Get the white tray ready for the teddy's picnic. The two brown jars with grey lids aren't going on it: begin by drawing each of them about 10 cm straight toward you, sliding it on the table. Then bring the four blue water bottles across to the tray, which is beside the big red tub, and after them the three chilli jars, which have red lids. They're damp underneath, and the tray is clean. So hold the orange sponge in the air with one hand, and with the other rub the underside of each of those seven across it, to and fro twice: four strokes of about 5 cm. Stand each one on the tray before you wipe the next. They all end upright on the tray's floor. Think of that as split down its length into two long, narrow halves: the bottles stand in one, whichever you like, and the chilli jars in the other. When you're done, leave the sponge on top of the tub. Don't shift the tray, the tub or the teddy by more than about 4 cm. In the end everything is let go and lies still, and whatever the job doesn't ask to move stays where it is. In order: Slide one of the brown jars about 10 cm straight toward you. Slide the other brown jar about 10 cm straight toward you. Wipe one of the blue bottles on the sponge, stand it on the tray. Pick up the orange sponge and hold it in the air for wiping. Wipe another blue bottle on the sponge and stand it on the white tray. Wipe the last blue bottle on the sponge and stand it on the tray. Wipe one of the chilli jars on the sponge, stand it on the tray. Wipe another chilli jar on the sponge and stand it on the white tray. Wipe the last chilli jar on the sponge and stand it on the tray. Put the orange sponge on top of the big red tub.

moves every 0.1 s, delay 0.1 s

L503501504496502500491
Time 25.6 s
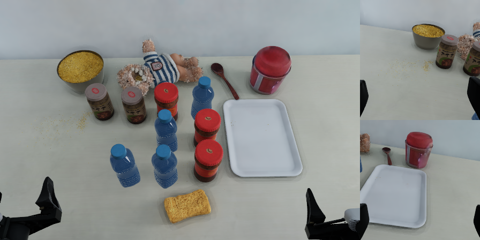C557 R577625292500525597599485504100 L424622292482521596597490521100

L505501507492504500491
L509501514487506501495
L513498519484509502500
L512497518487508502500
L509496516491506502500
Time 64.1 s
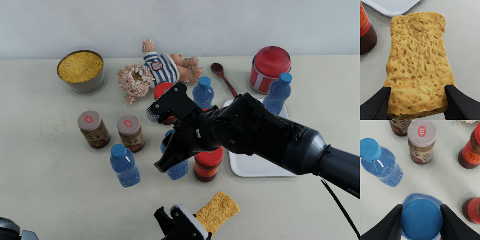C557 R496618313456582537564499577033 L515655281561558554566500425044

R544469453502493503490
R549477464502497503490
R540488477501500503490
R529495486501502502490
R514495492502501503490
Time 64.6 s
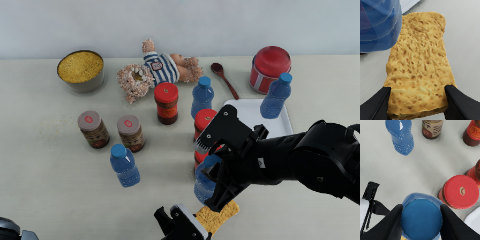C557 R514612297454582534558499581033 L515655281561558554566500425044

R505492496502501503490
R500489499503500504490
R498488501503500504490
R498488501503500504490
R498488501502500504490
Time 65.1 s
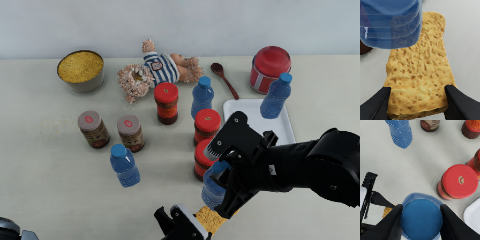C557 R517613295454582534559499581033 L515655281561558554566500425044

R498490501502500503490
R497492501502500503490
R497494501
R498496501
R498497501
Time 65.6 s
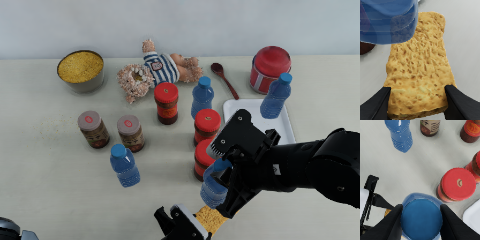C557 R517611295452580536559499581033 L515655281561558554566500425044

R499498500
hold
hold
hold
R499507500
R499513500
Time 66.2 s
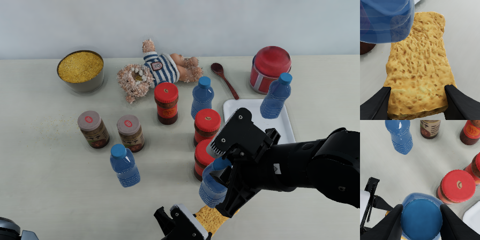C557 R517610295452580536559499581033 L515655281561558554566500425044

R500519500
R501523499
R510518488
R519512477
R527508467
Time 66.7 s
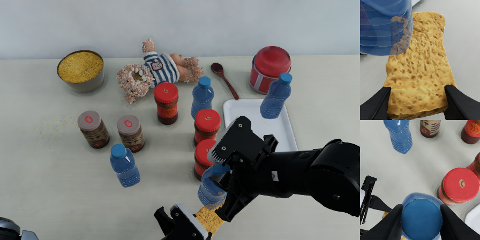C557 R518614294450578537559499581033 L515655281561558554566500425044

R531509463497500497490
R525510473497500495490
R516509485497500495490
R499507506498501496490
R488507520498501497490
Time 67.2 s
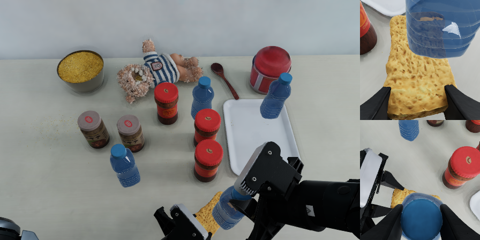C557 R525614284449578537558500581033 L515655281561558554566500425044

R479506531498501497490
R474505536
R481506527
R490507516
R507508495
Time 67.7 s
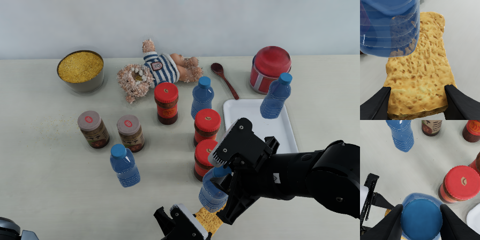C557 R517614294451579536559500581033 L515655281561558554566500425044

R518508480
R527508469
R532509464498500497490
R525509473498500496490
R516508485498500496490
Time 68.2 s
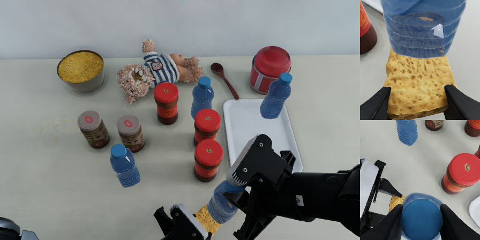C557 R524614286449578537558500581033 L515655281561558554566500425044

R499507506498501497490
R487506520498501497490
R478506532499501497490
R472504538
R480505528
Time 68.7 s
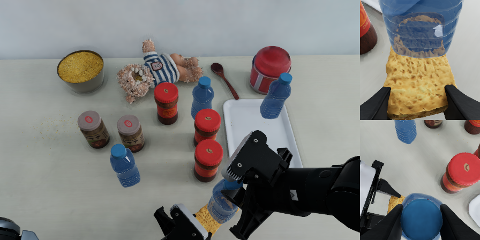C557 R521614290451579536559500581033 L515655281561558554566500425044

R491506515
R499507505
R501507502
R501506501
R501506501
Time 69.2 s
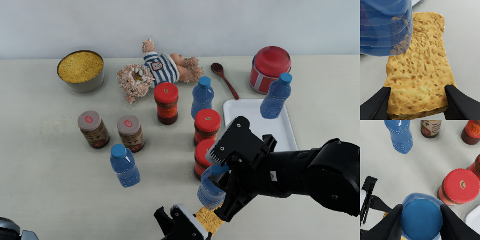C557 R517614295451579537559499581033 L515655281561558554566500425044

R501505501
R501504501
R501503500
R501502500
R501502500
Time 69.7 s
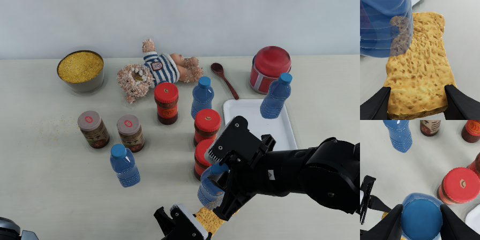C557 R517615296452579536559499581033 L515655281561558554566500425044

R501502500
R501502499
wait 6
R508493502499502499490
R516484506499504499490
R537480519499512499490
R553478530500518500490
R560486545502524502490
R560495556503526503490
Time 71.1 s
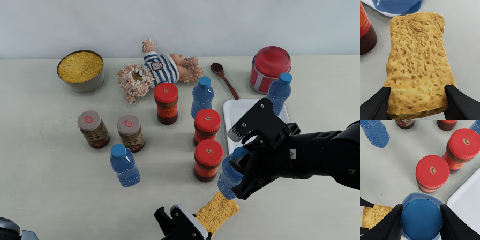C557 R530612304460582541571499570033 L515655281561558554566500425044

R555506563503524503490
R552514569503522502490
R549518573504519502490
R549519574505517502490
R547520573505514502490
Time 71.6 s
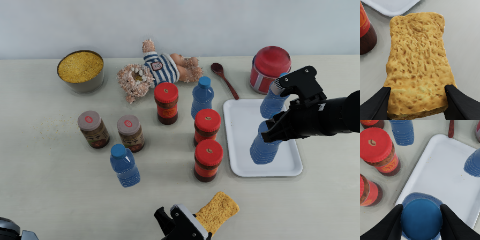C557 R553620330476583551590500544033 L515655281561558554566500425044

R545521571505511501490
R533520558505508501490
R523519545505505501490
R511513529504503501490
R504507520504502501490
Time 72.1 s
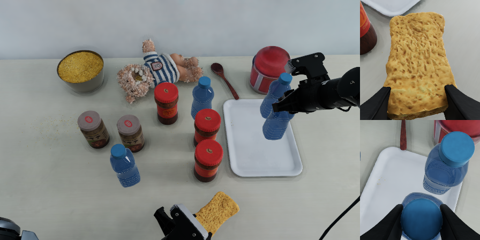C557 R568634353482582555595499533033 L515655281561558554566500425044

R501501512503501501490
R501500507
R501501503
R501500502
R501500502
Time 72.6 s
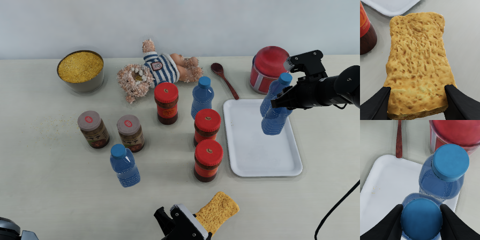C557 R568634356481580557595499532033 L515655281561558554566500425044

R501500502
R501500502
R501500501
R501500501
hold
hold
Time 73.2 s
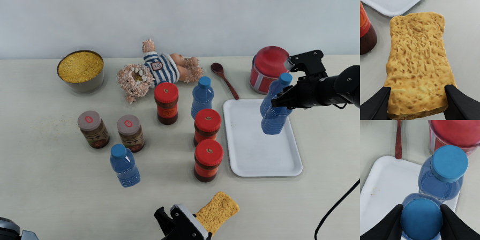C557 R569634357481580557595499532033 L515655281561558554566500425044

R500501500500500500534
R501502500500500500534
R500493496501498498527
R498483491501496496508
R491475485504488489500
R486469481506482482500
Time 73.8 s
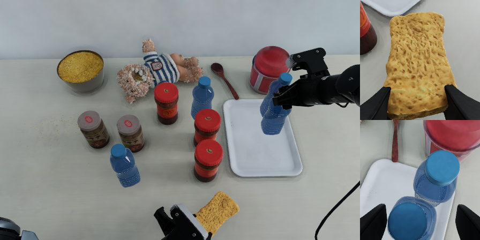C557 R570632358483578560595495532065 L515655281561558554566500425044

R474473477506478480500
R466480474504476479500
R452489468499478484500
R441494464495480488500
R432500458489487495500
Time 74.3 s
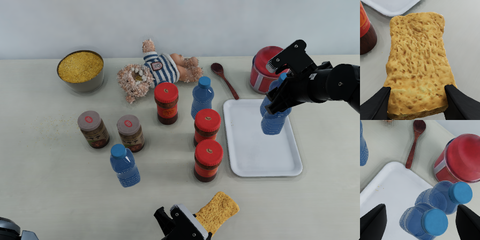C557 R557620351484575564578470555065 L515655281561558554566500425044

R428503455485492500500
R426503455486496503500
R427502456487498504500
R427504457489499504500
R428506458490500504500
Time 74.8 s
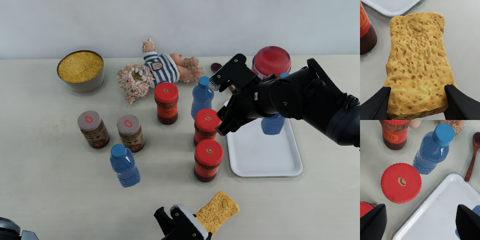C557 R525619336474582551571481567065 L515655281561558554566500425044

R428508458491501504500
R429507459491502505500
R430507460493503505500
R430507461495504505500
R434509465498504505500
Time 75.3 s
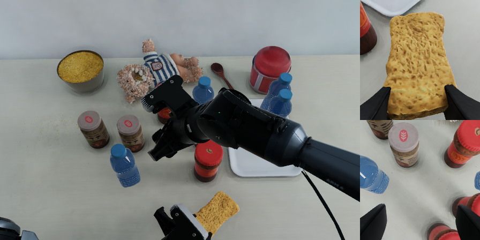C557 R492620320464583544573495568065 L515655281561558554566500425044

R439509468500503505500
R455511479502502503500
R468511489503501502500
R485507496
R495504498
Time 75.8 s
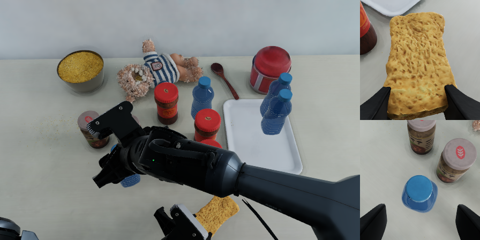C557 R469625310459580545575501567066 L515655281561558554566500425044

R501501498
R502500498
R502501498
R502501497
R502501498
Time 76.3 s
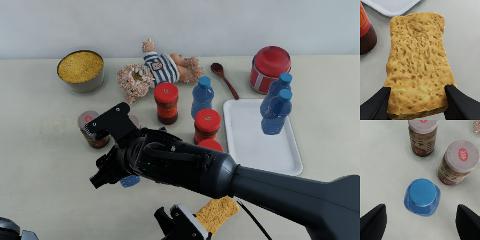C557 R468625310459579546575500566066 L515655281561558554566500425044

R502501498
R503501499
R503501499
R503501500
hold
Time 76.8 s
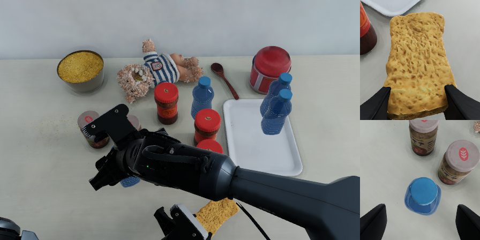C557 R469625309460579546575499566066 L515655281561558554566500425044

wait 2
R497507504
R493514509
R488523514
R484527519
R485522517
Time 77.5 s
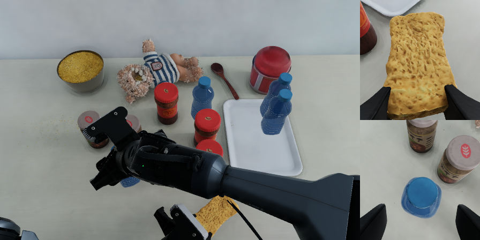C557 R467631311462581545575498566066 L515655281561558554566500425044

R487516514
R491507509
R493501506
R495498505
R495498504
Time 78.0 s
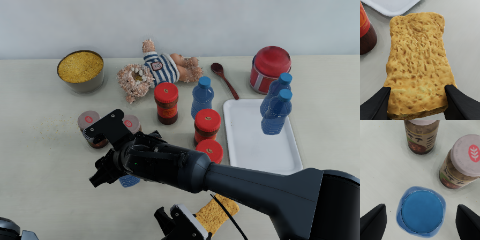C557 R465637315462581545575498566066 L515655281561558554566500425044

R496498504
R496499504
R497499503
R498500502
hold
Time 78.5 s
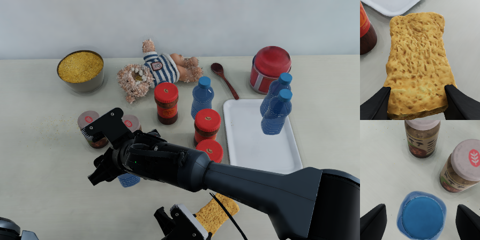C557 R464636315461580546575499566066 L515655281561558554566500425044

hold
hold
hold
R500500500500500500460
R500500500500500500460
R500500500500500500460
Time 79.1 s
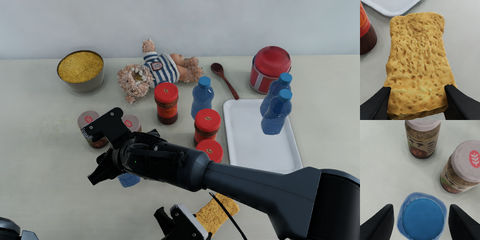C557 R463636316461580546575499566043 L515655281561558554566500425044

R500500500500500500467
R500500500500500500468
R500500500500500500468
R502488499
R505476498500499501490
R522463491500496501490
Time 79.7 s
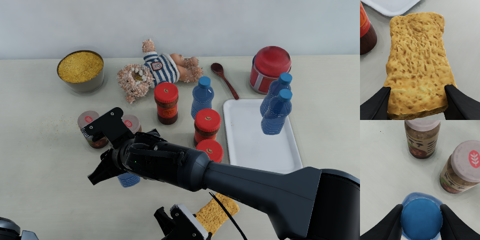C557 R464636316461580546575499566033 L515655281561558554566500425044

R538450485500493501490
R556442478501491502490
R567440473502490503490
R574446469502491504490
R576452467501491503490
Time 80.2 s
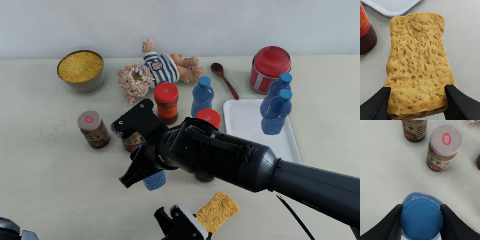C557 R484621309459582541568498573033 L515655281561558554566500425044

R574462467501493503490
R571470467501494503490
R554483473501495503490
R538493480501497503490
R518495489501498504490
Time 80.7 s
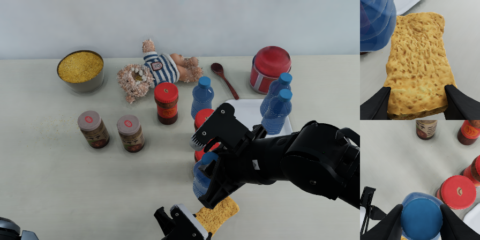C557 R514612298456582537562498578033 L515655281561558554566500425044

R505493494501499504490
R499489497502499504490
R497488498502500505490
R497488498502500505490
R497489498502500504490
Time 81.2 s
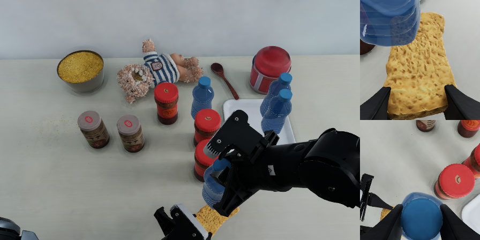C557 R518613296456582536561498579033 L515655281561558554566500425044

R497491499502500503490
R497494500
R497495501
R498496501
R498496501
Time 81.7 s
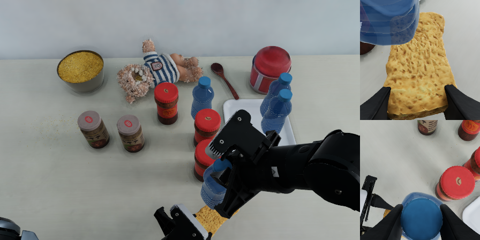C557 R517611295454581537561499579033 L515655281561558554566500425044

R499497501
R499498501
hold
hold
hold
